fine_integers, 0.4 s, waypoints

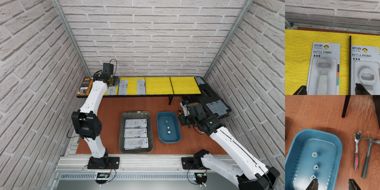R 248 -208 197, 61 16 -78, 27 -96 1, 42. L 490 282 274, 67 9 -73, 11 -99 -2, 59. Camera -124 61 886, 63 -1 -78, 0 -100 1
24771,-20839,19657,-28598,-3913,-10129,4220,48952,28237,27445,-28633,-1498,-11183,5899

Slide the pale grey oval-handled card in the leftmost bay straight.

24776,-20860,19681,-28588,-3903,-10157,4246,48902,28947,26122,-29183,-1048,-10823,5884
